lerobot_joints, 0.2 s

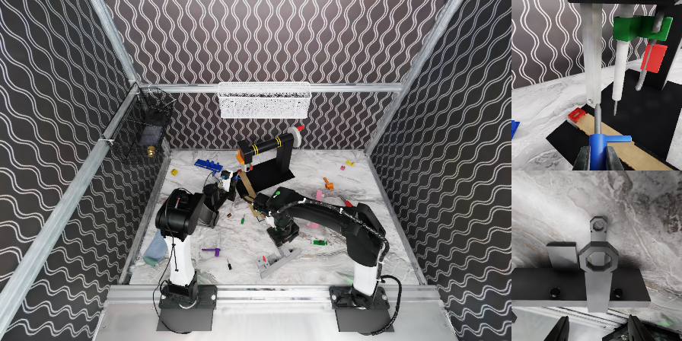R joints 55 111 88 -80 -5 23, 167 -41 102, -20 -12 -97, 51 -86 0, 46. L joints -11 115 38 67 15 3, 460 167 98, 88 -44 -18, -45 -89 0, 13. Camera -125 62 900, 63 0 -78, 0 -100 0
{"right_j1.pos": 54.8, "right_j2.pos": 111.0, "right_j3.pos": 88.5, "right_j4.pos": -80.1, "right_j5.pos": -5.0, "right_j6.pos": 23.2, "right_grip.pos": 50, "left_j1.pos": -11.5, "left_j2.pos": 115.1, "left_j3.pos": 38.1, "left_j4.pos": 66.6, "left_j5.pos": 15.1, "left_j6.pos": 2.6, "left_grip.pos": 14}

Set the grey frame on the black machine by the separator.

{"right_j1.pos": 55.0, "right_j2.pos": 111.2, "right_j3.pos": 83.6, "right_j4.pos": -74.3, "right_j5.pos": -5.1, "right_j6.pos": 24.2, "right_grip.pos": 50, "left_j1.pos": -11.5, "left_j2.pos": 115.1, "left_j3.pos": 38.1, "left_j4.pos": 66.6, "left_j5.pos": 15.1, "left_j6.pos": 2.6, "left_grip.pos": 0}
